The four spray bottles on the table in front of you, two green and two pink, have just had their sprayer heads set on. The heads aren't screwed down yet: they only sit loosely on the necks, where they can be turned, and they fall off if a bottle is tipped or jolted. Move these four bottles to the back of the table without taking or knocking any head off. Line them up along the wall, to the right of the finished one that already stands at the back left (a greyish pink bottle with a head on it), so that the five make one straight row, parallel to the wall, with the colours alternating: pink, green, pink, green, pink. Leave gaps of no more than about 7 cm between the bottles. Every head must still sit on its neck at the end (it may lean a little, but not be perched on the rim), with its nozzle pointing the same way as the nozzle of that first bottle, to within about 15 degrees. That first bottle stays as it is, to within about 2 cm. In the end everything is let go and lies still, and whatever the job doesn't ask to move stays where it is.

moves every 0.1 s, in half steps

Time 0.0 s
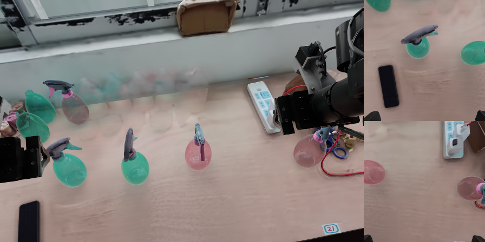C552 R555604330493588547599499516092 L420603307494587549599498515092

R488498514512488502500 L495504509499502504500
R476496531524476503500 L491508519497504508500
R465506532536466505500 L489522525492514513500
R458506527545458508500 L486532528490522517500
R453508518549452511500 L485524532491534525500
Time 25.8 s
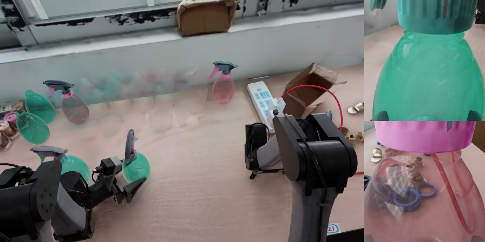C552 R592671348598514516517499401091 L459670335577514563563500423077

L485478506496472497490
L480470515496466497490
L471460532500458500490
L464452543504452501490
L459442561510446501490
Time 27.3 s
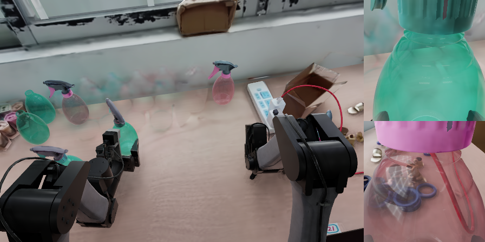C552 R592671348598514516517499401091 L447665360509516598600500491076

L445508565496438501490
L443508563496438501490
L443508561496438501490
L444508557496438501490
L446506555496440501490
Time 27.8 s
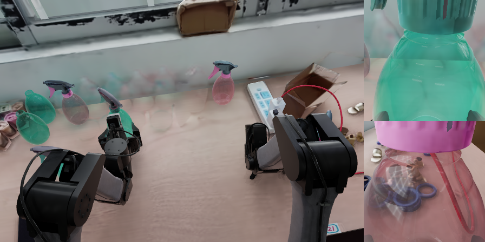C552 R592671348598514516517499401091 L441665374476516596597500524076

L448506551496440501490
L451506550494440501490
L451508548494440501490
L454510544494440501490
L454514540494440503490
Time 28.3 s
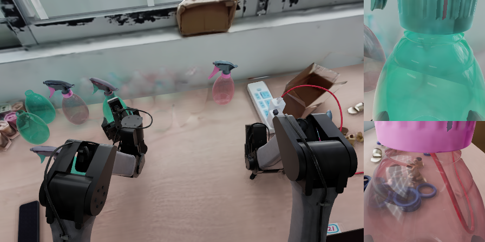C552 R592671348598514516517499401091 L436664385450515585586499551076

L459520535494442501490
L464522529494448501490
L469520518494458501490
L476520511496466501490
L483518508498472502490
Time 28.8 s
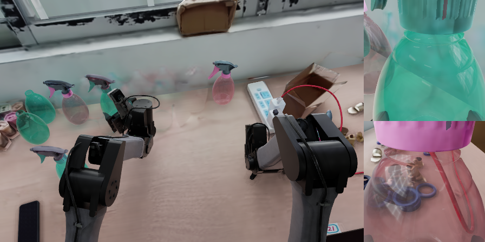C552 R592671347598514516517499401091 L431665394428515568569497573076

L489516509500476502490
L493514507500480502490
L494514503500484500490
L495516503500486500490
L495518503502488500490
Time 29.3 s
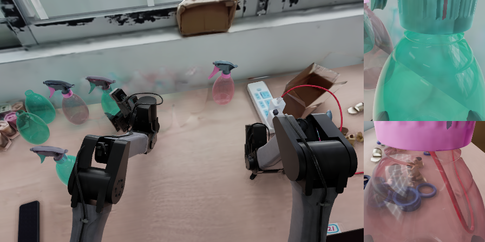C552 R592671347598514516517499401091 L431668396423514563563495578076

L496516501500490500490
L496512497498492502490
L494504497498492502490
L496504499498494502490
L496506499498494502490
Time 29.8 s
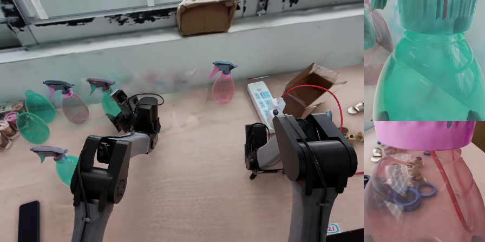C552 R592671347598514516517499401091 L431669396422513562561493579076

L496506499497494504490
L496506497495494503490
L496504497
L496504497
L498504498
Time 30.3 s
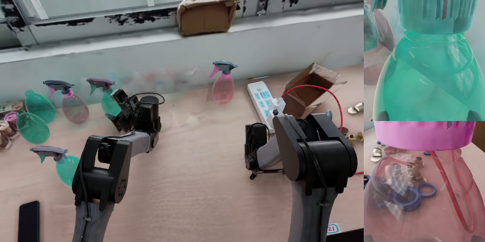C552 R592671347598514516517499401091 L431669396420513559559495580076

hold
hold
hold
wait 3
R500500500500500500491 L500502500500502500514
R500500500502500500491 L500502500500502500505
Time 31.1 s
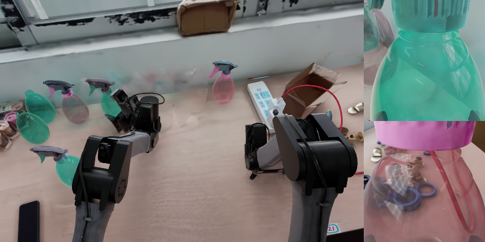C552 R592671347598514516517499401087 L431669396420513559559495581079

R500500500500500500489
R500500500500500500494
R500500502500500500489 L500502500500502500511
R500500502502500500491 L500500500500502500511
R497496506502494502492 L506504489496500497506
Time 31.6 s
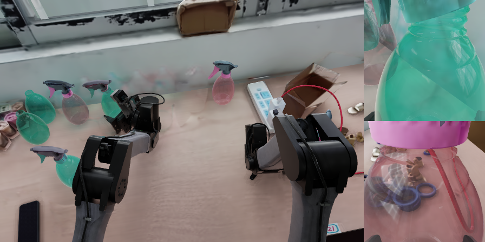C552 R592671347598514516517499401076 L431669396420513559559495581091

R497490510503490505493 L509508477493498495500
R496484512503484505493 L519508468489498492500
R496478514503480505490 L527494463489498490500
R479468519501472504490 L537460469498498488500
R464460527502466502504 L544444472502500484500
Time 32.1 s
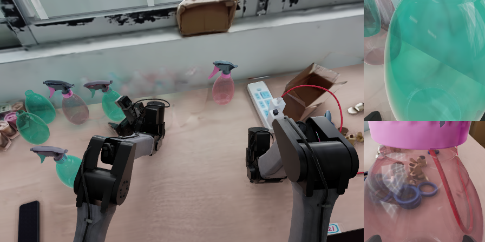C552 R591671346596516523524496403075 L436675391421521558560500580091

R441450536506460501500 L545422464504508482500
R421442546510454501500 L544400456509514481500
R429440545516462502490 L531402464511514481500
R431440543520466503490 L524402459512516484500
R430448543520466503504 L518418446510520487500
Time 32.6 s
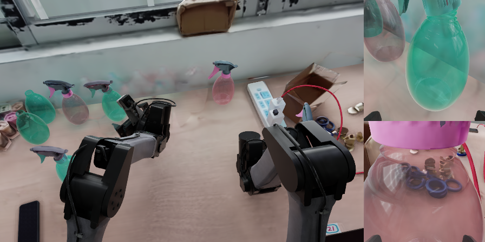C552 R579668350588517544546492412075 L442666382427527563565499576091

R420452541518464502500 L516426429507522491500
R413460543518462502500 L517422432512526489500
R411466544516462504500 L519416436514528490500
R411474542514462504500 L517418434514528490500
R435478533512472504490 L517426462515522492500
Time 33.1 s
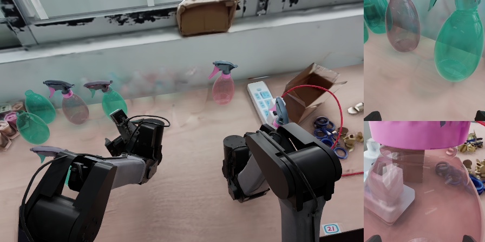C552 R563667356575517564565493425075 L442661364437532571574501567091

R434478537512472504490 L516436460513524494500
R427476544514472504504 L514442454511526493500
R412470554515466506500 L511446433509530495500
R420466554517470506500 L513440451513526494500
R420466552517468508500 L512442453511528493500
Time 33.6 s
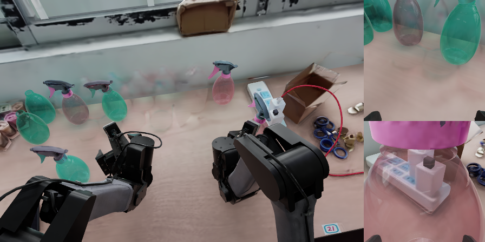C552 R551667361564517575577493437075 L442659351446534577583502556091

R416472551515466506500 L510450445509532493500
R404474551513462506490 L504456428505536495500
R421472544515470506504 L505456452507530495500
R419468543515468508500 L508458457509532495500
R415466547515466508500 L507466448507534495500
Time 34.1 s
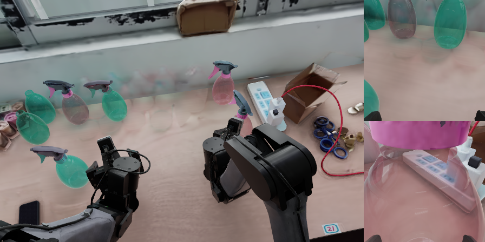C552 R539668366550518585587492451075 L443657337461538584592504540091

R402466551515462508490 L500474425503536494500
R417466543515468508490 L503468452507528495500
R416472541511466506504 L496470457505532495500
R409474542509464505500 L487484450501536496500
R399474547509460505500 L479490434499540496500
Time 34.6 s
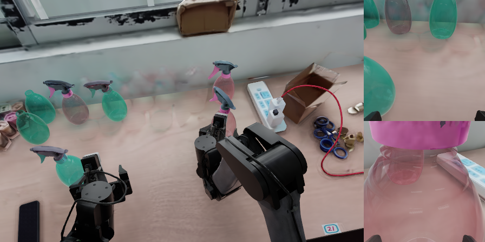C552 R526668372533519592594493468075 L438654325476538589597501525091

R390474548507456505500 L484482443501544496500
R389478547505454505490 L492482456503548496500
R393480544506456503490 L497486463503548496500
R389482543506454503504 L503488466502548498500
R385482541506452503500 L507486467504548499500
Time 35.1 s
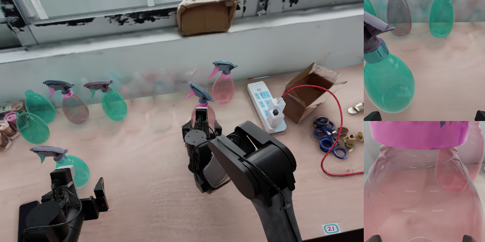C552 R510669380510520597599493491075 L429651317491537592600499510091

R388478539505454505500 L508482471508546501500
R388474539505454505500 L504476474510546501500
R386474539505452505500 L501470478512546504500
R390474537505454505500 L498462482513546506500
R386478535505452505490 L490458484513544506500
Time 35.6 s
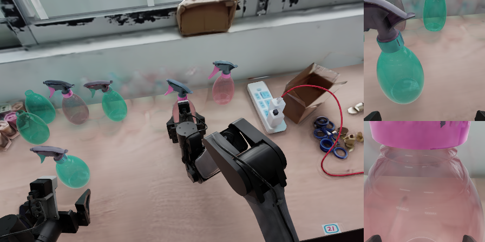C552 R493669387487522597599495514075 L422651311506538592600498495091

R384476533505452505490 L478456483515544506500
R389474529505454505504 L474462480515538506500
R401472531507456505500 L467460487517532506500
R411472532507458505500 L460454495519526507500
R419474533507460505500 L445448501519520509500
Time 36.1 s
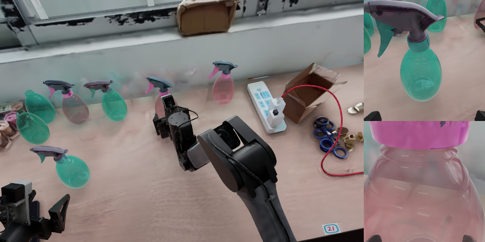C552 R479670392467523592594496534075 L411650309514536592599499485091

R436474527507468505500 L457450502519516509500
R432472527507466505490 L485472506514516504500
R436472527509466505490 L507492507508516497500
R437472530509466505504 L511500510505514495500
R452472524509472505500 L509488511506512497500
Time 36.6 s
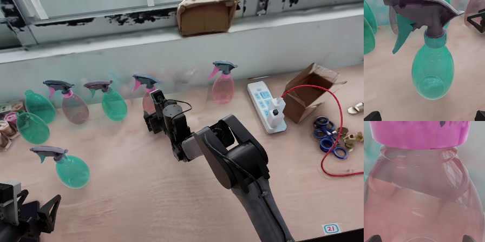C552 R467670397450522584586497552075 L404652310518536592598497482091

R462474523511474506500 L507474509510510501500
R467474522513474508500 L505464509513508506500
R471476522513476508500 L505464509513508506500
R481480518511482506490 L505464507513508506500
R490484513511488506504 L507466507512508504500
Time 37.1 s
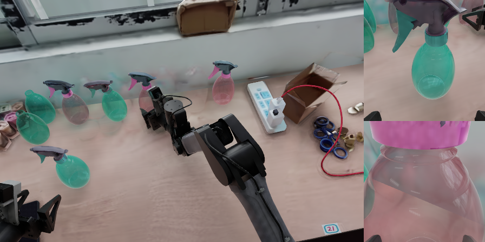C552 R463670401442519579580498560075 L404652310519535592598497481091

R494488511510492503500 L507468507512508504500
R498492514510494503500 L503472506509506505500
R502496514510496503490 L503478505508504503500
R502496512510496503490 L502486502
R503494510508496503504 L500496500
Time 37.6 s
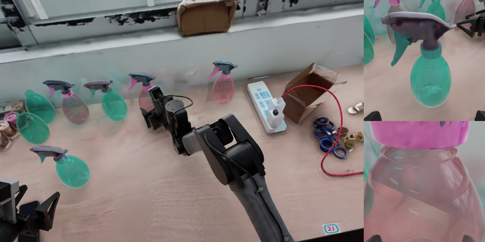C552 R463670401440517578579497561075 L405648311521531593597500478091

R503494510508498503500
R501494510506498503500
R501494510506498503500
R501494510506498503500
R501494506506498503500
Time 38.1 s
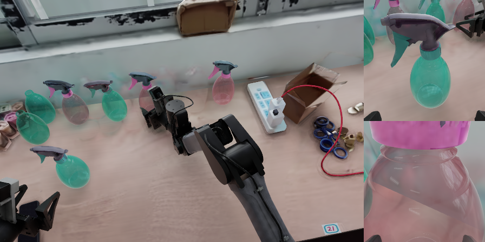C552 R463670402440516578579497561075 L405648311521531593597500477091

R501494504504498501490
R502494502
R500494502502500500504
R500496502
R500496502
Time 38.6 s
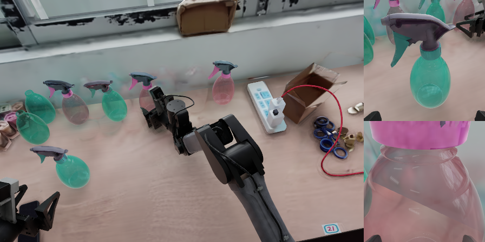C552 R464670402439515578578496562075 L405648311521531593597500478091

R500496502
R500494500
R500494500502500500490
R500496500
R500496500502500500504
R500496500
R500496500
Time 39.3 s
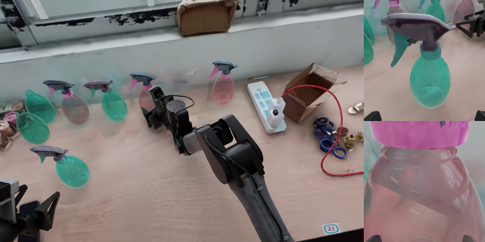C552 R464670402439515578578496562075 L405648311521531593597500478091

R500496500
R500496500
R500496500500500502490
R500496500
R500496500500500502504
hold
R500496500500500502514 L490508517507492507500
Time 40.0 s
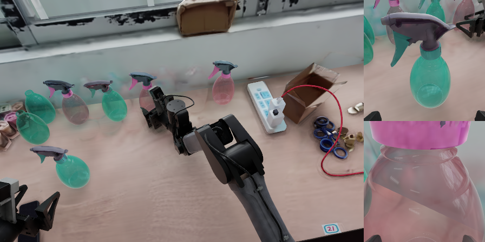C552 R464670402439515578578496562075 L405648311521531593597500478091

R500496500500500502505 L477514535516484514500
L492540543515484510500
R498496500 L508554544512488504500
R498496500 L509536538512490504500
R498496500500500500511 L509532538512492504500
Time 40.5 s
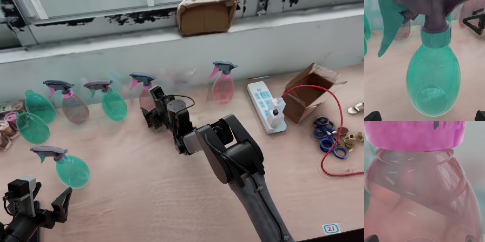C552 R464670403439515578579496562083 L406659319519528594598499481091

R498496500500500502511 L513534540510494501500
R498496500500500502506 L514528530508496501500
R506498487498500500500 L506516533510494503500
R513498476495500495500 L496500544513494508500
R521504465489500492500 L500506546511496506500
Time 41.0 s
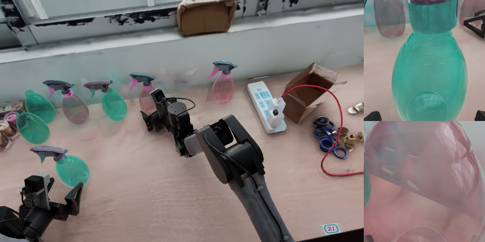C552 R465673401440517578579496562091 L410667325520525595598496480091

R526490461487498490500 L498504546512496504500
R532468456488500486500 L497500538510494503500
R541454453486500486500 L499498534510494503500
R551438451490504486500 L498494526508494503500
R559426452492508487500 L497494520506496503500
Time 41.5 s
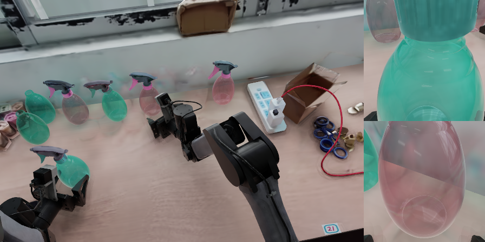C552 R472671391442529576579499561091 L411669332522522595598496479091

R565430452494512487500 L496494516506494503500
R568440449492514487500 L500496512505498505500
R572450447489516488500 L505498509503500505500
R576454444487518490500 L507496507505502507500
R560464460491516491500 L505494507505502507500
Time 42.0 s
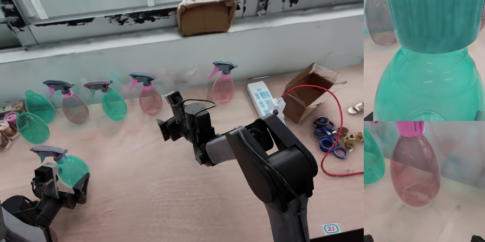C552 R483661381447535577582499557091 L412669334522521595598497478091

R560466458491516493500 L503496505503502506500
R565468452489518492500 L501498504503500505500
R577468440487520492500 L502498502
R563466456491518493500
R565468456491518493500 L502498502
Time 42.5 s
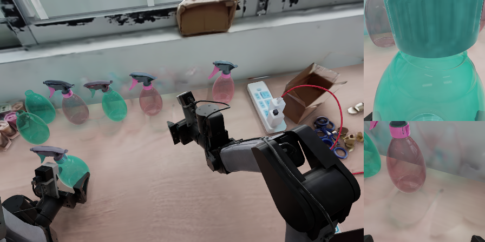C552 R493654373453538580586499551091 L412669334522520595597497478091

R569476451489518492500
R581480437485520492500
R565480452489518492500
R563478450489518492500
R566484445487518492500
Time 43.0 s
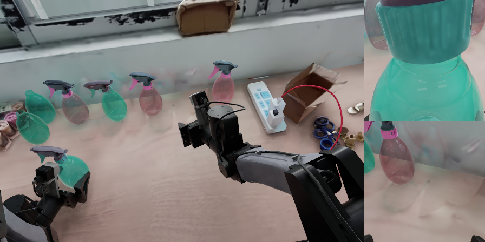C552 R503649365460542582590500544091 L412668334523519596597499477091

R580486430483520492500
R566488448487516492500
R564490446487516492500
R569498439483518492500
R579494426481520491500
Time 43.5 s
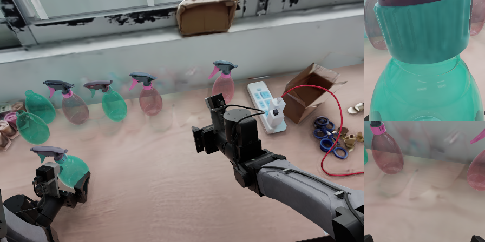C552 R513642356467545583593500537091 L412668334523519596597499477091

R562492444487516492500
R562496444487516492500
R567506437481516491500
R579498426481520491500
R575474427487518494500
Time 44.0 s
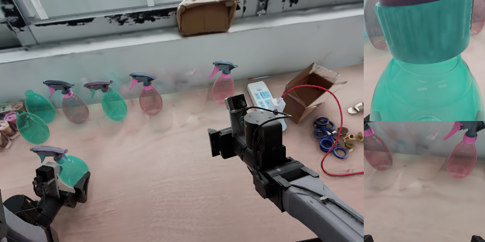C552 R524635348474547584596501529091 L412668334522519596597499477091

R566468432490516497500
R559470439490512499500
R548472448492510499500
R538468461496508499500
R528466470498506500500
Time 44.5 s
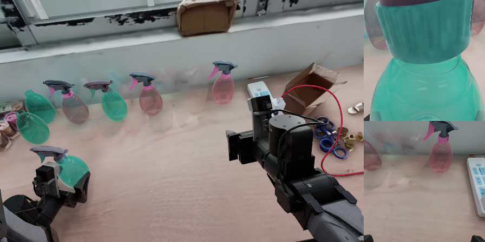C552 R534628341481547586598501521091 L412668334522519596597499477091

R526466475500506500500
R521468477502504500500
R517470478
R515472480504502501500
R511472481
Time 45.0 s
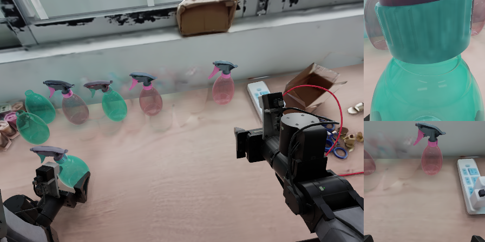C552 R538624340485546588599501517091 L412668334522519596597499477091

R509472481504500499500
R511470481
R509472481504500499500
R506478483
R500484482
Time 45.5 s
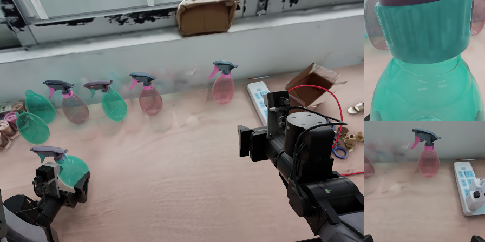C552 R540622339486544589599501515091 L412668334522519596597499477091

R500486484
R500488484
R500488484
R500488488
R499492492
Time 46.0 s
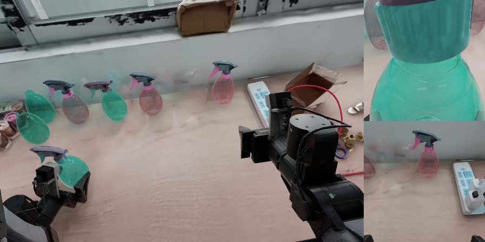C552 R540620337486544589599501515091 L412668334522519596597499477091

R499498496
R498500498
hold
hold
hold
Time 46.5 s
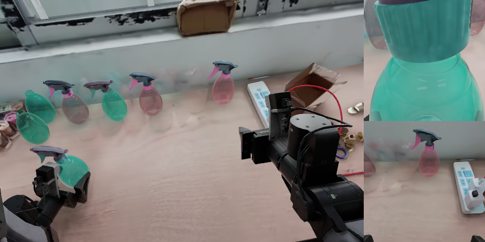C552 R540620337486544588599500516091 L412668334522519596597499477091

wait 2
L500500500500500500491
L500500500500500502491
L500500500500500500489
L500500500500500500494
L500500500500500500489
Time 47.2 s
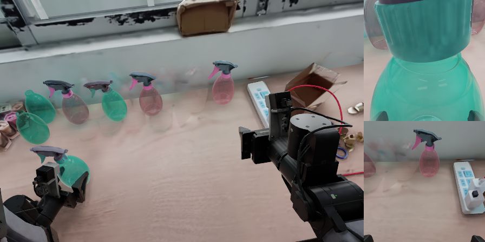C552 R540620337486544589599500516091 L412668334522519596597499477077

L500500500500500502491
L499496494494494497492
L496492487491488493493
L508484499489484492493
L520478517493484495490
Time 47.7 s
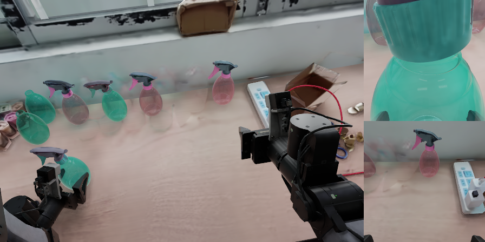C552 R540620337486544589599500516091 L414668333519523595598498481076

L535468541498484498490
L535458555504484499504
L523452552506484499500
L525450554508484499500
L532450559510484499490
